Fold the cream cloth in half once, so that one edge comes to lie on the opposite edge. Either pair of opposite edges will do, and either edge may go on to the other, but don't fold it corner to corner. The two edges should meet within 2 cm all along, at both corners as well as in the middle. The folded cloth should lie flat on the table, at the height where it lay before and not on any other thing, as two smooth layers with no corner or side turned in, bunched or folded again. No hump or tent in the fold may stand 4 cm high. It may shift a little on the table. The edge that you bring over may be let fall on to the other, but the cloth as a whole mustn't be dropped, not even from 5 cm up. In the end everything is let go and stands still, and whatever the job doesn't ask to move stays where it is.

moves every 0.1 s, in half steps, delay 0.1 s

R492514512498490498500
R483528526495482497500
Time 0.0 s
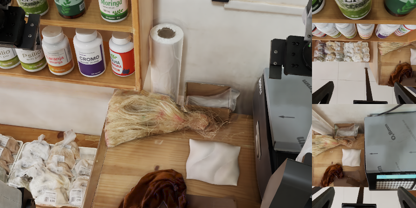C549 R570617369505589545599502487094 L434614387506588548599500488094

R474548542491468494490
R468560557490460490490
R477550549494466491494
R479550549496464489493
R477552551496462489493
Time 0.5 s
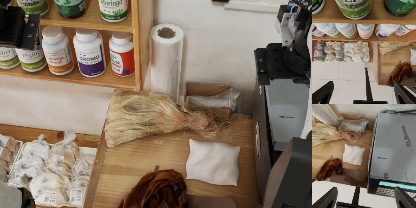C549 R564627376498592539600500506084 L434614387506588548599500488094

R480544545496466489500
R479556547494464489492
R481560547494460489493
R483550538496466489500
R483558538494462489493
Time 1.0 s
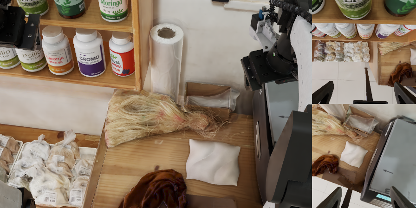C549 R560637383494594533596496528072 L434614387506588548599500488094

R481562538493458487493
R484552534494466489500
R482564534492462489493
R484568532492458489493
R487558525492466491500
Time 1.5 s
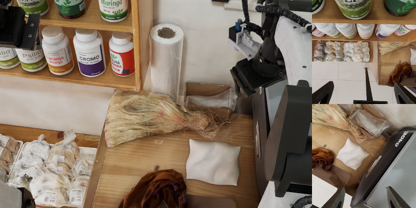C549 R556647389492596527587493548061 L434614387506588548599500488094

R487568525490462490493
R485572525492458489493
R488560521492464489500
R487572517490462490493
R487576519490458490493
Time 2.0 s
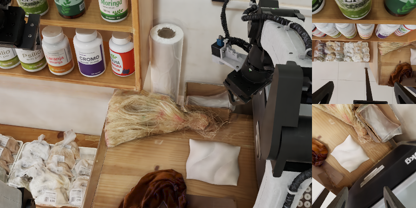C549 R554659394492598520574493567052 L434614387506588548599500488094

R491564514490464492500
R490574510488462490493
R490578510487458488493
R491568506490464490500
R491578504488460490492
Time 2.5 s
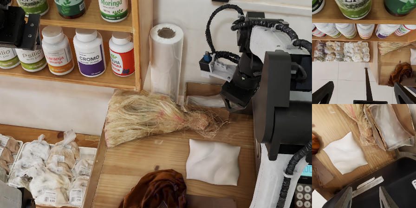C549 R552672398493599513557493582041 L434614387506588548599500488094

R494582501488458490493
R494570501488464490500
R495572495486464491493
R497564494488468492493
R497560494488470492500
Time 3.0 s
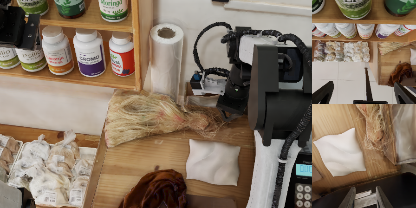C549 R551684400495600507538495592030 L434614387506588548599500488094

R498558490488472492500
R498546488489478494500
R497538486489482496495
R497536486489484496495
R499536484489486496500
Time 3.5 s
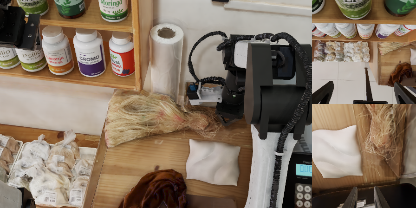C549 R551691401498600505526496597025 L434614387506588548599500488094

R497536482489486496500
R497534482489486496500
R496536480487486494500
R498534480487488496500
R498528480489492496500
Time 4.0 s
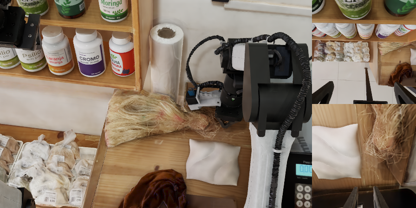C549 R550695401499600504519496598024 L434614387506588548599500488094

R498520482489494498500
R498516482489496498500
R498516480489496498500
R498516480489498498500
R498514480489498498500
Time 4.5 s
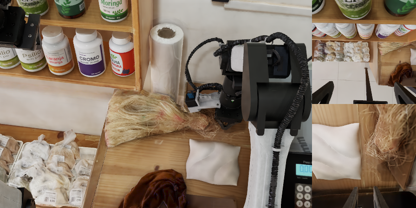C549 R551696401499600503517497598024 L434614387506588548599500488094

R498510482492498500500
R499504484494500499500
R499502486
R500500488
R500500492
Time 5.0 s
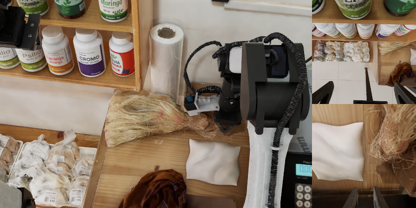C549 R550698400500600501516499599024 L434614387506588548599500488094

R501500494
hold
hold
hold
hold
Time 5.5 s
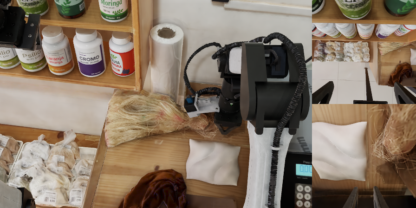C549 R550698399500600499516501599024 L434614387506588548599500488094

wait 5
R500522502
R502544502
R501544504
R502550512
R502546518506500501500
R502544522508500500500
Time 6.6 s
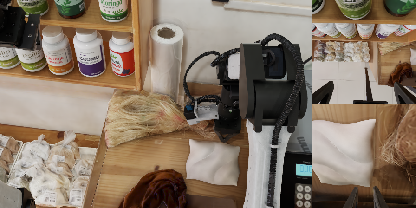C549 R550704396500600496516504599024 L434614387506588548599500488094

R502542520508500500500
R502536520508500500500
R502532520508500500500
R502528520508500500500
R502526518508500500500
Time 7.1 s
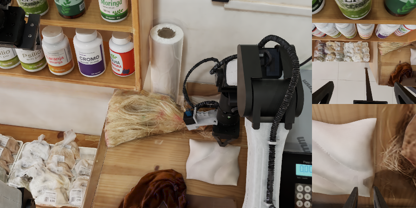C549 R550709396500600496516504599024 L434614387506588548599500488094

R501524516506500501500
R501522516506500501500
R501520516
R501518516506500501500
R501518516
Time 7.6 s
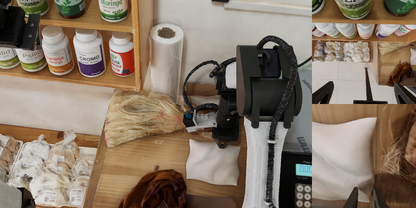C549 R550712397500600497516503599023 L434614387506588548599500488094

R501516514
R501514514
R500512512
R501512514
R502512512
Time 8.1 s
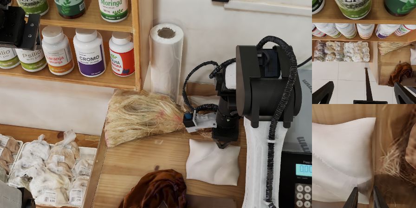C549 R550713397500600497516503599023 L434614387506588548599500488094

R502510510
R502506508
R500504508
R499504506
R499504504
R499504504
R499504504
R499502504
R499502504
R499502504
R499502504
R499502504
R499502504
R499502504
R499502504
R499502504
R499502504502500500477
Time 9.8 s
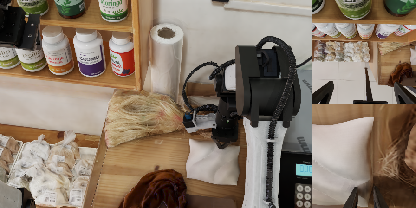C549 R550714398500600498516502599023 L434614387506588548599500488094

R499502504502500500477
R499504496498500500491
R502500487494500501492
R500500488494500499492
R500500488494500499492
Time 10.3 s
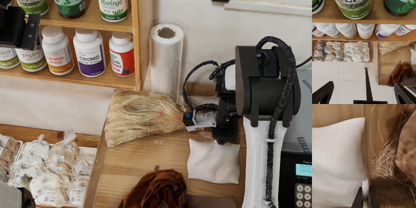C549 R550714400500600501516499599009 L434614387506588548599500488094

R500500490
R502500491
R500500492
R500500492
R500500492
R500500492
R500500492
R500500492
R502500491
R502500491
R500500492
R500500492
R500500492
R501482494
R501462496
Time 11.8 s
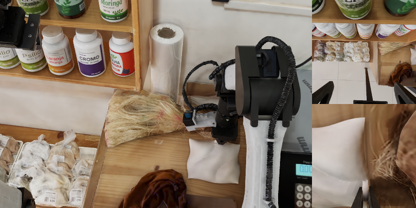C549 R550714400500600500516500599009 L434614387506588548599500488094

R502444502
R503426514
R501408528514500499492
R501396535520500500492
R499388527528500499492
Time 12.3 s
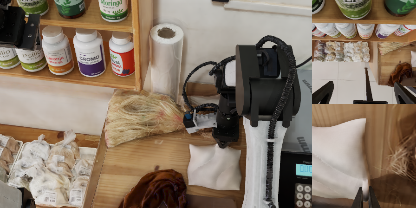C549 R550711395500600491516509598009 L434614387506588548599500488094

R498388519532500498492
R494404501534500497492
R494420489536500497492
R491440483540500496492
R489450494550500494492
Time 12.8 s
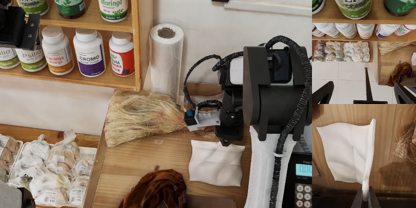C549 R550699387500600495516505599009 L434614387506588548599500488094

R487460505556502495492
R488468513560502494492
R488476523562504496492
R489482529564504496492
R489488537567504497492
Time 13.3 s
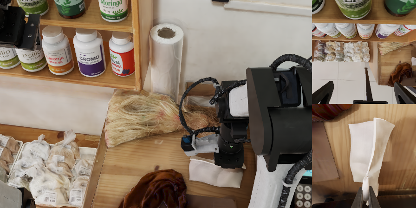C549 R548701371504600506514493599009 L434614387506588548599500488094

R489488547567504497492
R492476565561504498492
R490470573563504500492
R490468575563504500492
R489468567559504501492
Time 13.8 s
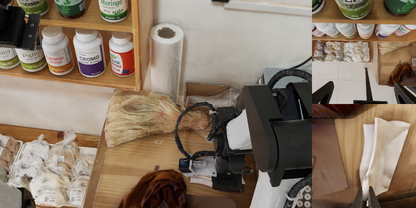C549 R547708364507598519513480597009 L434614387506588548599500488094

R489466569555504501492
R490462573556504503492
R490462571554504504492
R489460569549504503492
R489460567547504503492
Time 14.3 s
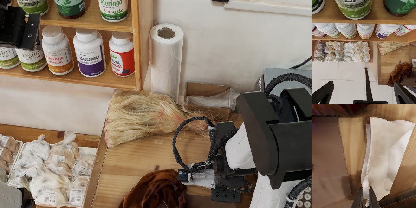C549 R547711362509595530512470594009 L434614387506588548599500488094

R488464563545504503492
R489464559542504504492
R490464561538504505492
R490462563536504505492
R490462561534504506492
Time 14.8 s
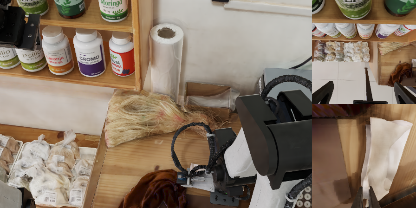C549 R547711362509593535512464592009 L434614387506588548599500488094

R491462559532504506492
R491462557531504504492
R492464554529502504492
R491466549527502505492
R494470542523502504492
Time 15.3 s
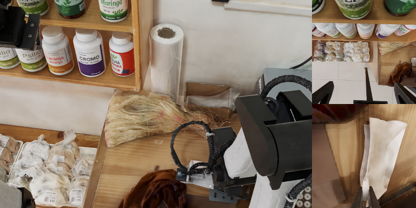C549 R546710365509591541513458590009 L434614387506588548599500488094

R496478531517502503492
R498488519508500500492
R498496509
hold
hold
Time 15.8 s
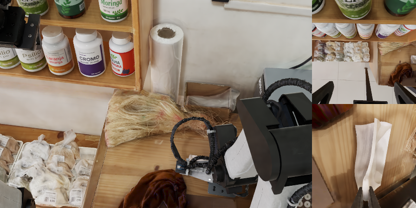C549 R546707369508587548514451586009 L434614387506588548599500488094

hold
hold
R500500502500500500516
R500500502500500500516
R500500502500500500513
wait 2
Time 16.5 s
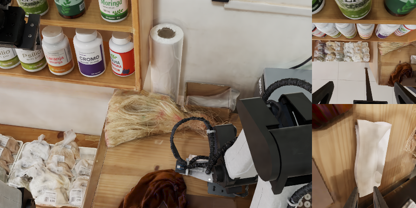C549 R546707369508587548514451586023 L434614387506588548599500488094

hold
R499484496494500501500
R498468490488500502500
R497444484478500504500
R498436470466500505500
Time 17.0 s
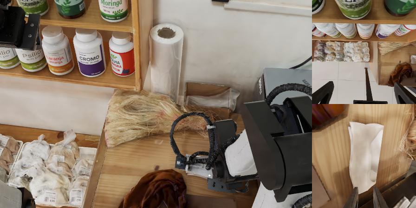C549 R545702372508586550514450585023 L434614387506588548599500488094

R502440457452498505500
R503450444440498508500
R506482436446498506500
R503504432456496505500
R498524429464496503500
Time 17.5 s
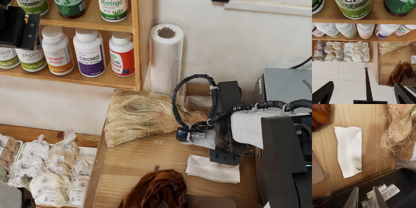C549 R545687375507592539517460590023 L434614387506588548599500488094

R499520445474496503500
R497512462482496503500
R496510468485496505500
R497508474487498505500
R498506482492498502500
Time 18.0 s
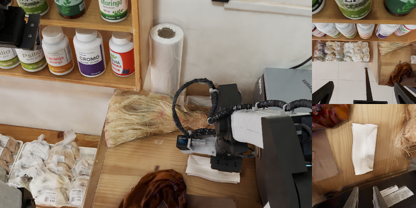C549 R545689369505595529516470594023 L434614387506588548599500488094

R500502492
hold
hold
hold
hold
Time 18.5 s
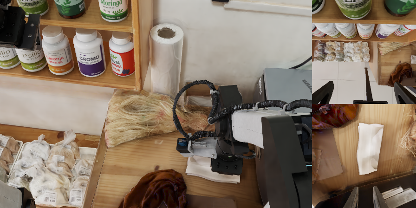C549 R545690368505596526515473595023 L434614387506588548599500488094

hold
hold
hold
hold
hold
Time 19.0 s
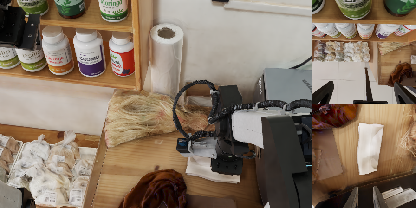C549 R545690368505596526515473595023 L434614387506588548599500488094

hold
hold
hold
hold
hold
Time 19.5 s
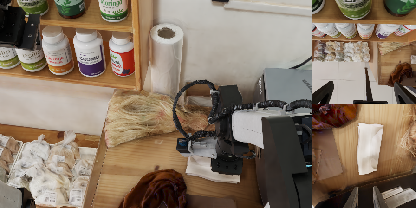C549 R545690368505596526515473595023 L434614387506588548599500488094

done
